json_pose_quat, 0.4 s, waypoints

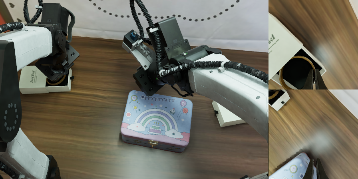R 298 17 108, 36 43 -83, 77 -64 0, 6. L 340 258 50, 31 18 -93, 80 -57 16, 5. Camera -76 -3 708, 49 5 -87, 11 -99 0
{"right": {"position": [0.298, 0.017, 0.108], "rotation": [0.126, -0.866, -0.405, -0.264], "gripper": 0.006}, "left": {"position": [0.340, 0.258, 0.050], "rotation": [0.007, -0.867, -0.462, -0.185], "gripper": 0.005}}

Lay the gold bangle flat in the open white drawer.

{"right": {"gripper": 0.005}, "left": {"rotation": [0.007, -0.868, -0.460, -0.186], "gripper": 0.018}}
